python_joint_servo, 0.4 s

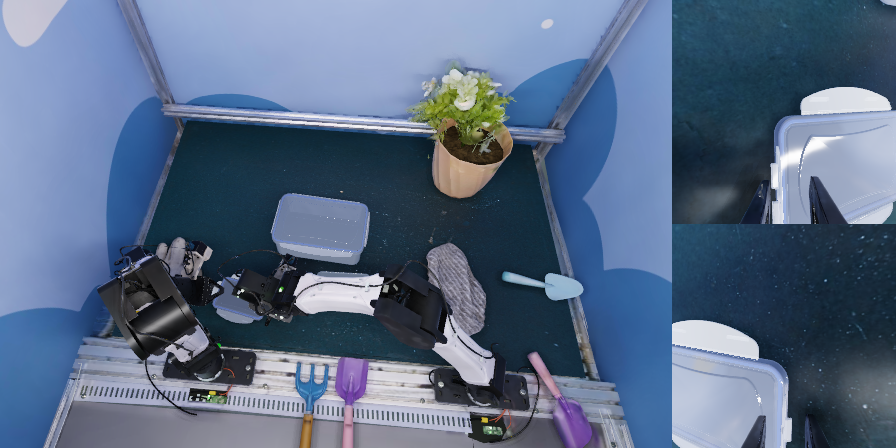R joints 81 131 97 -33 13 85, 161 195 21, 31 31 -90, -16 -92 -37, 20. L joints 43 79 26 -39 37 56, 179 332 22, 36 -48 -80, -21 -88 43, 21. Camera -192 21 987, 52 2 -85, 8 -100 2
right.servo_j([1.409, 2.291, 1.695, -0.574, 0.233, 1.487])
right.gripper.move(0.020)
left.servo_j([0.744, 1.379, 0.458, -0.688, 0.649, 0.984])
left.gripper.move(0.021)

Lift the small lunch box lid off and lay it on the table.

right.servo_j([1.415, 2.209, 1.713, -0.696, 0.249, 1.469])
right.gripper.move(0.028)
left.servo_j([0.815, 1.289, 0.577, -0.957, 0.640, 1.073])
left.gripper.move(0.030)
